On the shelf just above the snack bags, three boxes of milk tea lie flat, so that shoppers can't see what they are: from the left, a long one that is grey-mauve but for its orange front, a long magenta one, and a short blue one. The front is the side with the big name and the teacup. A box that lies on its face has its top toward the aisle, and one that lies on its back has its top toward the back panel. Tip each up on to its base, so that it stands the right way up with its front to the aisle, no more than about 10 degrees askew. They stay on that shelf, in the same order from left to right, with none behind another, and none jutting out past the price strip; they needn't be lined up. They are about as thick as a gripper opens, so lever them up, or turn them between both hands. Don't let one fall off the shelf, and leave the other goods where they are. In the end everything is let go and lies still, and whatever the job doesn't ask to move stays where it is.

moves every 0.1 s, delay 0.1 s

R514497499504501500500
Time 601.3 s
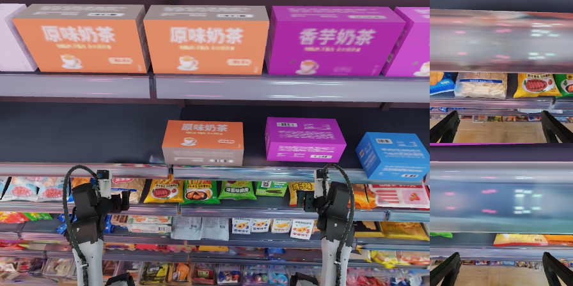C547 R583704378500555583600501499093 L408702378503554584600498499093

R527494497508502500500
R538492497512502499500
R537489499515498498500
R531484501518494497500
R530480502519493496500
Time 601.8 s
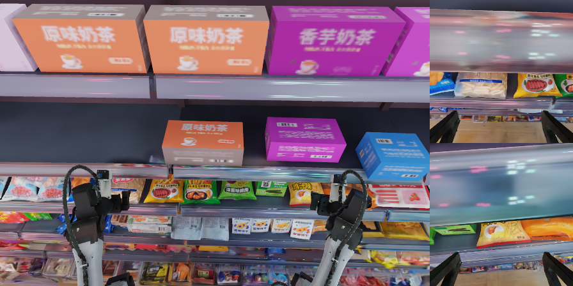C547 R601703375509546588599503488093 L408702378503554584600497499093

R530480503519493496500
R530480503519493495500
R533483504518493496500
R534483503518494495500
R533481502518495495500
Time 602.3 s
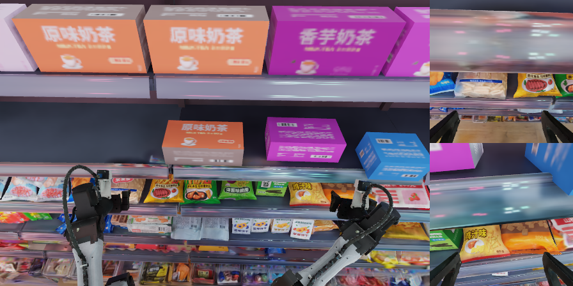C547 R616700374511530595599504487093 L408702378503554584600497499093

R534481500519496495500
R534477499519496495500
R535478499519497495500
R536479499518497495500
R532480498516498495500
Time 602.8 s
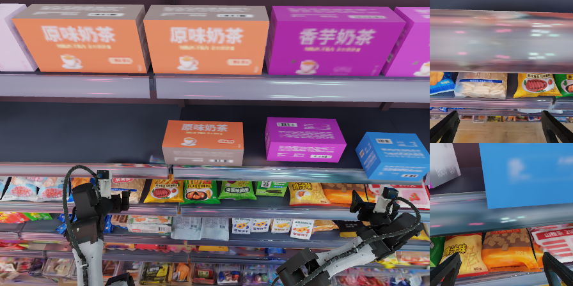C547 R633698373513511599599504486093 L408702378503554584600497499093

R528479497515498495500
R522480497513498495500
R513485498510498496500
R511488498508498497500
R509490498506499498500
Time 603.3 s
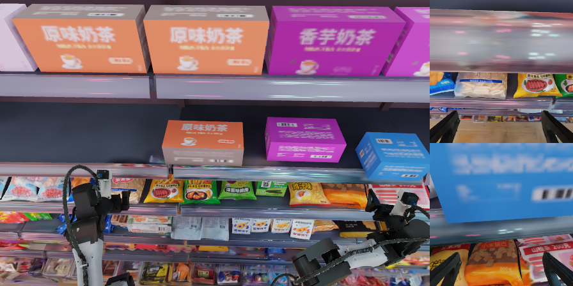C547 R643693372513496599599502487093 L408702378503554584600497499093

R511493497505500499500
R511494497505500499500
R510494497505500499500
R510495497504500499500
R510495497504500500500
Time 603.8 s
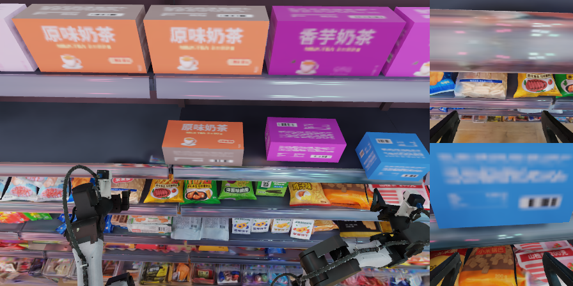C547 R647692372512491599599502488093 L408702378503554584600497499093

R509495498503501500500
R507495498
R504494498
R504495498
R504496498
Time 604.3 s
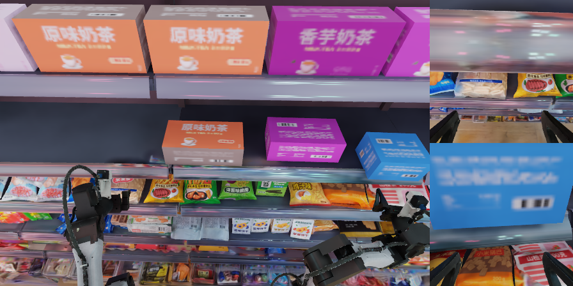C547 R648692372512490599599502488093 L408702378503554584600497499093

R504496498
R504496498
R504497499
R503497499
R502498500
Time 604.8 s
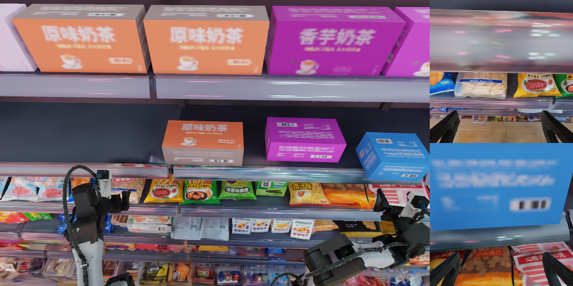C547 R648691371513489599599502487093 L408702378503554584600497499093

R501498500
hold
hold
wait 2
R500500511499498500500
R500500521498496500500
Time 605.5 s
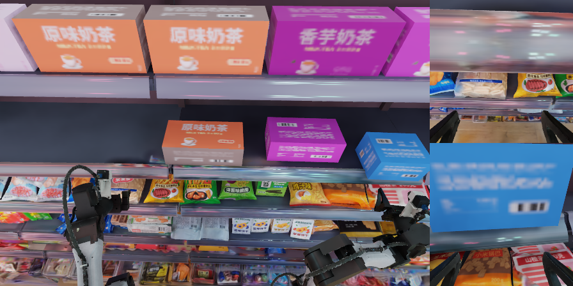C547 R649691371513489599599501487093 L408702378503554584600497499093

R500500527498495500500
R499502528497495501500
R500499520497497502500
R501494513497498501500
R501489509
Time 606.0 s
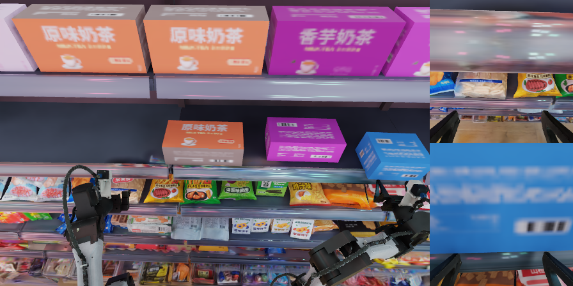C547 R649687380507491599600501494093 L408702378503554584600497499093

R500485508
R499479510497500501500
R499474511496500501500
R499470517494501501500
R499470522493501501500
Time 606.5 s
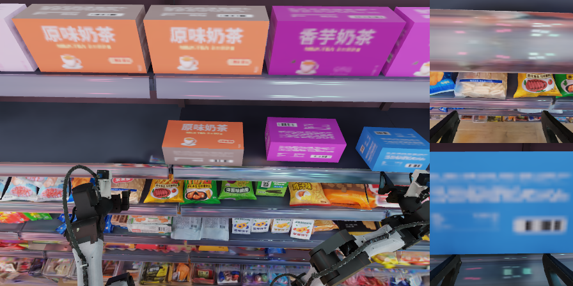C547 R650676383506493600600500494093 L408702378503554584600497499093

R500477527492501502500
R501486529491500503500
R502497529491501505500
R502503529491501505500
R502509528492501505500
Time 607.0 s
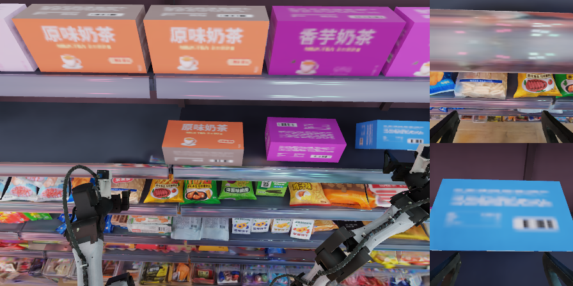C547 R650663395506499600600499494093 L408702378503554584600497499093

R502510528492500503500
R502514528492499503500
R502516528491499502500
R501525526490498502500
R499533525489497501500
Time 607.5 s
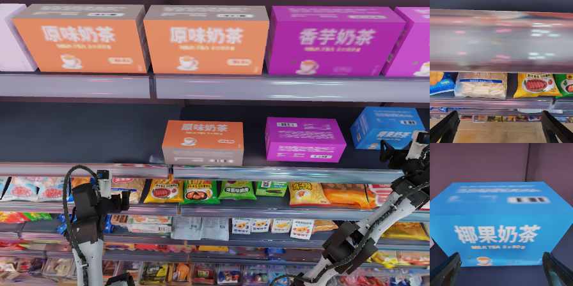C547 R652665405505506600600501495093 L408702378503554584600497499093

R498535525490497501500
R497533526492497501500
R497524528495497500500
R496516528497498499500
R489498505498499498500
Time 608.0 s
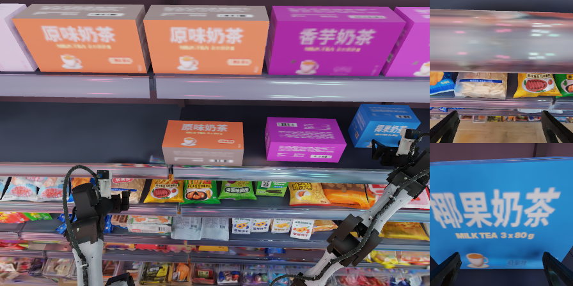C547 R653675416503514599600503497093 L408702378503554584600497499093

R480485482
R469474466498499498500
R456462458499498498500
R449463465499498497500
R447474478498497499500
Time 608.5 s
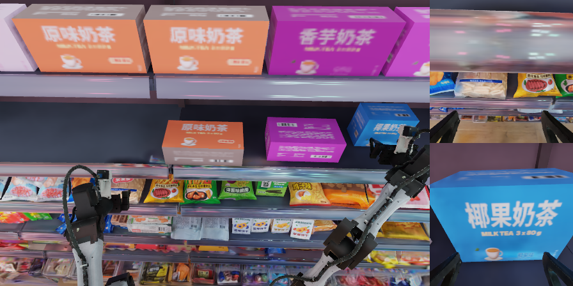C547 R643665407505514599600501495093 L408702378503554584600497499093

R453489490496497501500
R455497497495497503500
R456497498495499503500
R456492495496500501500
R453487495
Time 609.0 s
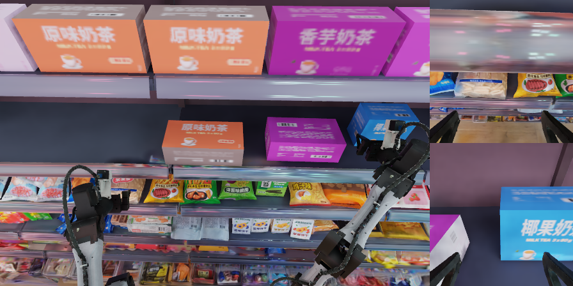C547 R626659407502518598600501498093 L408702378503554584600497499093

R453485495
R456486496
R456489499498501501500
R457491502498502501500
R459493504498502501500
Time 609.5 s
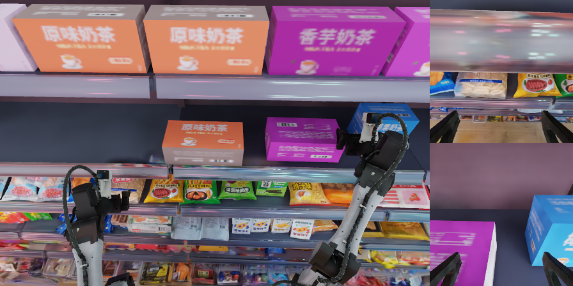C547 R606654410500520598600500500093 L408702378503554584600497499093

R460495505498503501500
R462496506499503501500
R464496507499503500500
R465496507500503500500
R469495507500504500500
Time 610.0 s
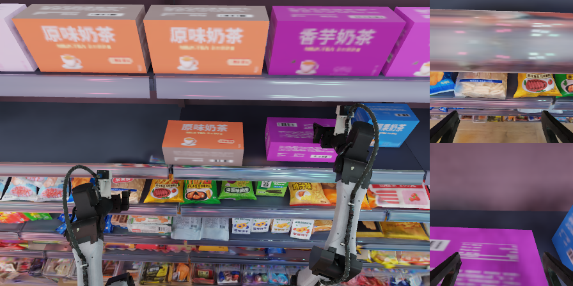C547 R589654415499521598600500501093 L408702378503554584600497499093

R474497508499504500500
R480499509499504500500
R489503507498503501500
R491506506498502501500
R490504505
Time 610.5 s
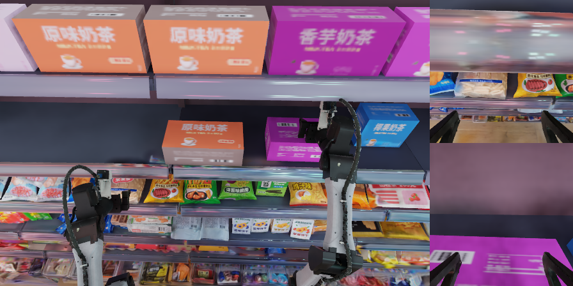C547 R582653418502522598600500498093 L408702378503554584600497499093

R487502504
R487500504
R489501503
R490501503
R489501504
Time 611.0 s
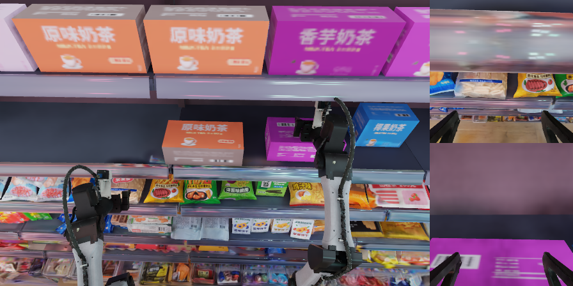C547 R578653420503522597600500497093 L408702378503554584600497499093

R490501504
R493501503
R495502501
R496501500
R496501500
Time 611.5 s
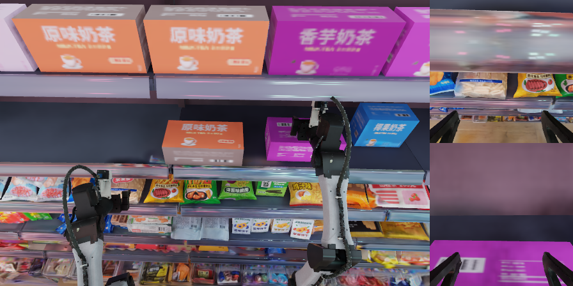C547 R577653421503522597600500497093 L408702378503554584600497499093

R495501500
R495501500
R496501500
R498501500
hold
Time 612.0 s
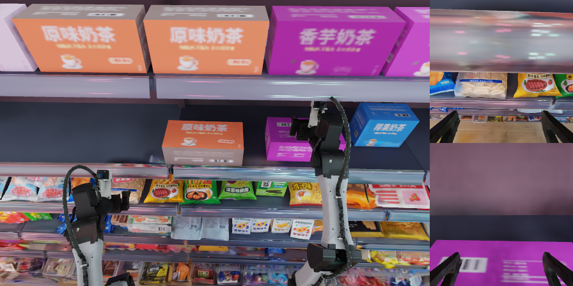C547 R576653421503522597600500497093 L408703378503554584600497499093

hold
R499504512498500500500
R500508523497500500500
R500514535495501500500
R502520539494501500500
R502525529491501500500
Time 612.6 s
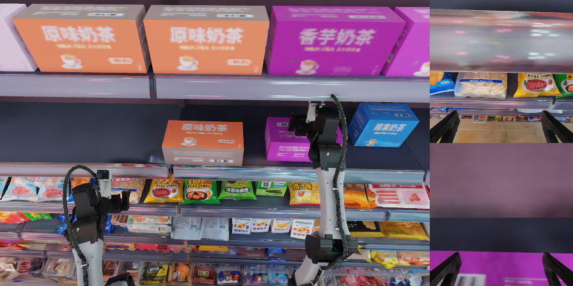C547 R576656431502525597600500497093 L408702378503554584600497499093

R502527517489501500500
R502527504487501500500
R502529498486501500500
R502534496484501500500
R501539494483501500500
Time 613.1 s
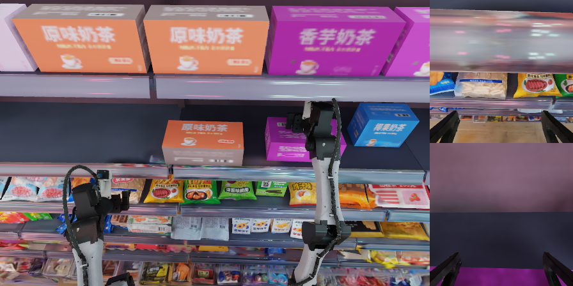C547 R577661435503534594600500497093 L408702378503554584600497499093

R501540489483500500500
R501540484483500499500
R501541478481500499500
R500542474480500499500
R500542469480500499500
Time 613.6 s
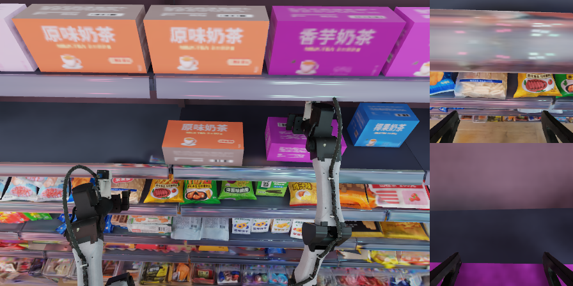C547 R577661431504536593600501496093 L408703378503554584600497499093

R501542466481499499500
R501541464481499499500
R501540465481500499500
R501540466482500499500
R501540466482500499500
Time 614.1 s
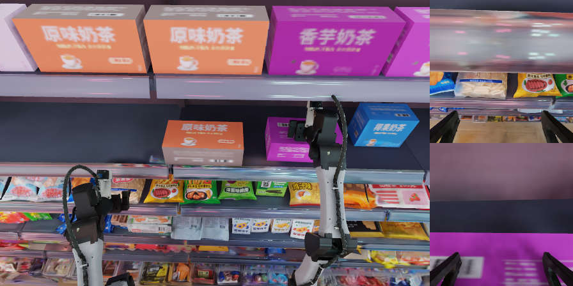C547 R576661421503538592600501496093 L408703378503554584600497499093

R501538465483499499500
R501535467483499499500
R501521475489499499500
R501506482494499499500
R501493485501499499500
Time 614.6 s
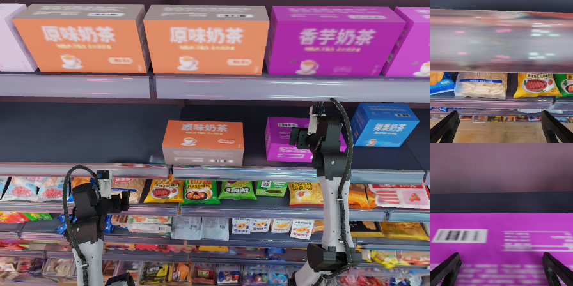C547 R576661414503540591600501496093 L408703378503554584600497499093

R501478485507499498500
R500478473510499498500
R501479459512500498500
R501482454512499498500
R501481453513499498500
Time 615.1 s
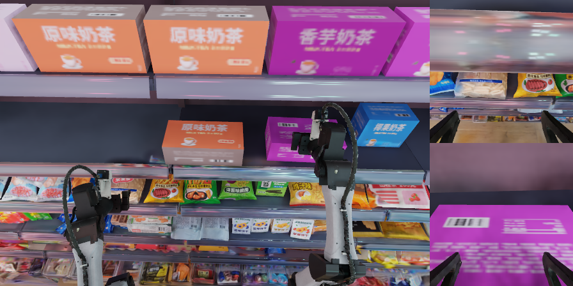C547 R575658401504534594600501496093 L408703378503554584600497499093

R501485458513499498500
R502493460511500498500
R502495460511500498500
R502494459511500498500
R502493458511500498500
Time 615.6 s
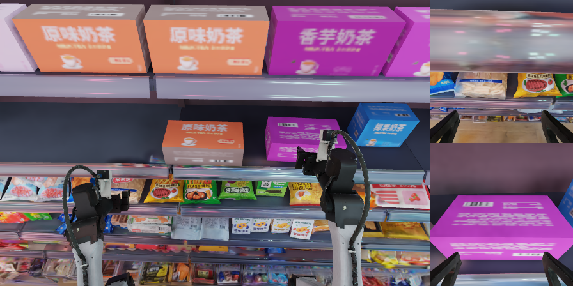C547 R575657383504524597600501496093 L408703378503554584600497499093

R502500459512500498500
R502508461513499498500
R501513466512499498500
R500518479514499498500
R497524492516498498500
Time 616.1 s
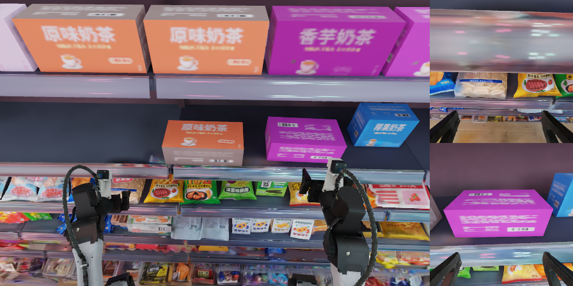C547 R575664367505510599600502495093 L408703378503554584600497499093

R498534500515498498500
R499516500514499498500
R499508498517499498500
R499506498518499498500
R499517497516499498500
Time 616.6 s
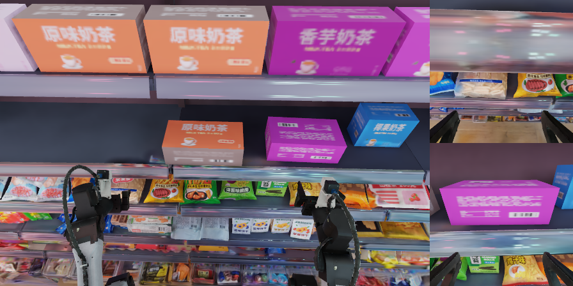C547 R575679368504500600600501496093 L408703378503554584600497499093

R500514498514500498500
R500502497513500498500
R500498497512500498500
R500499497511500498500
R500504497510500498500
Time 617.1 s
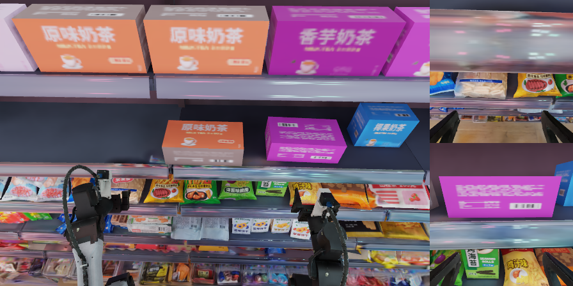C547 R575684368504491600600501496093 L408703378503554584600497499093

R500505497508500499500
R500503497508500499500
R500501497507500499500
R500503497507500499500
R500504498506500499500
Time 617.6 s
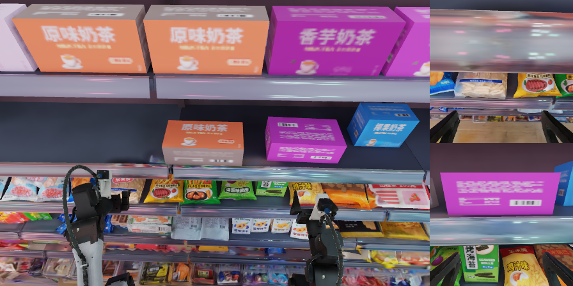C547 R575688368504486599600500496093 L408703378503554584600497499093

R500502498505500499500
R500499498505500499500
R499497497504500499500
R499498497504500499500
R500499498503500499500
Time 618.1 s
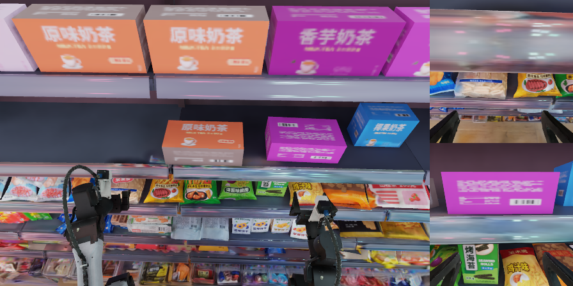C547 R575689367504484599600500496093 L408703378503554584600497499093

R501499498503500499500
hold
hold
hold
hold
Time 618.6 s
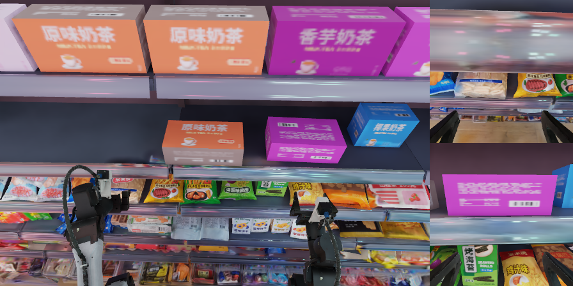C547 R575688367504481598600500496093 L408703378503554584600497499093

hold
hold
hold
hold
R502499501 L513493500502502500500
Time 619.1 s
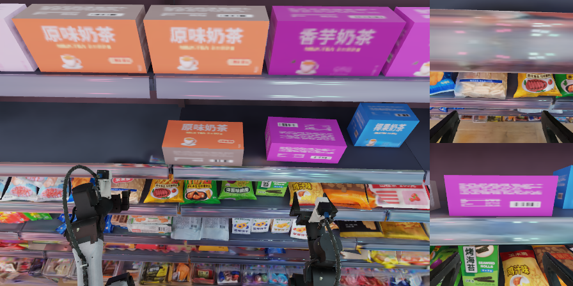C547 R575688367503481598600500497093 L408703378503554584600497499093

R504498502499499500500 L527487499503504499500
R505496503498498500500 L537481499504506498500
R504495504498496500500 L537475497506505498500
R500492505498494501500 L533471496507503498500
R499488504499492501500 L533472496506502498500
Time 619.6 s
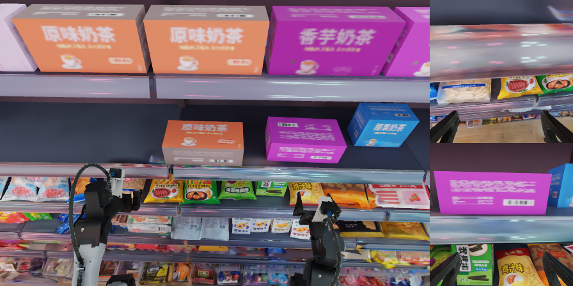C547 R579690368506484599600499494093 L424698378515551585599496485093

R498484503500491500500 L532473497506501498500
R500484503500492500500 L530474498506500498500
R498484504500491500500 L529475499506500498500
R498483505499490500500 L529476501506499498500
R500483505499491500500 L530477503506500498500
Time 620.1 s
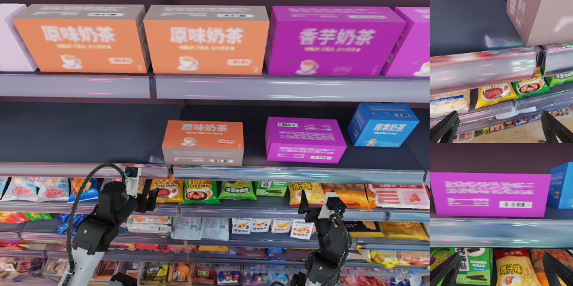C547 R582687369500486599600499499093 L441689375525545586596495474093

R502483504499491500500 L531477504506500497500
R501484504499491500500 L531476505507499497500
R501484504499491500500 L533474505509500496500
R501484505499491500500 L535476506509500496500
R502484505499491500500 L535477506509501495500
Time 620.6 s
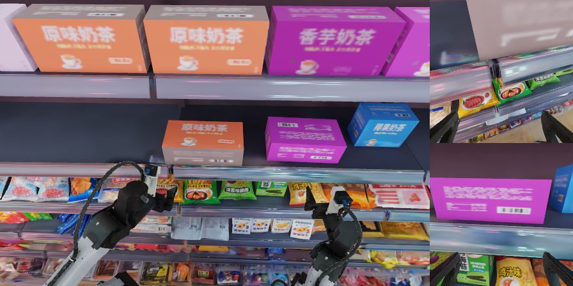C547 R586683372493489599600499507093 L459685374533541585594496465093

R503485505499492500500 L536477507509501495500
R504485505499492500500 L538478507509502494500
R504486506499492500500 L539478506510502494500
R505486506498493500500 L540478506510502494500
R505487507498493500500 L541479506509503494500
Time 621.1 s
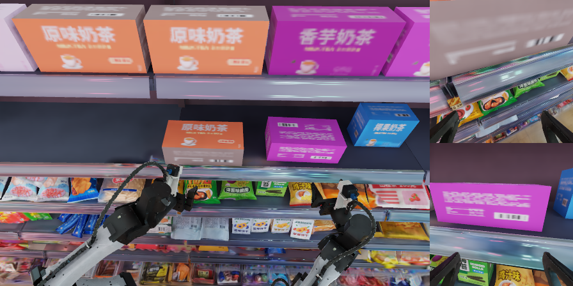C547 R589680374486491599599499514093 L475684374540537584591497458093

R505487507498493500500 L542479507509503493500
R506489507498494500500 L542478507509504493500
R506490508498494500500 L543479506509504493500
R506490508498494499500 L544478505510505494500
R507490508498494499500 L544479505510505494500
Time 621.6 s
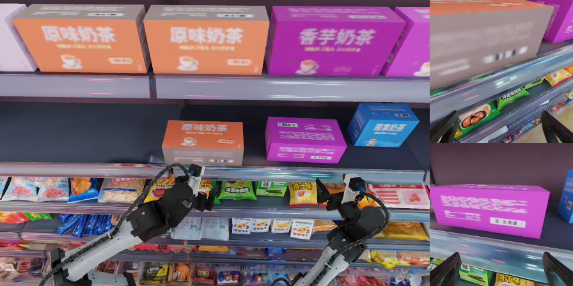C547 R593677377478494597598500522093 L495682375549529582586497450093

R507491509498495499500 L544479505509505495500
R507492509498495499500 L545479505509506495500
R507493510498495499500 L545479504509506494500
R508494510498495499500 L545480504509506494500
R508495510498495499500 L547481503509507495500
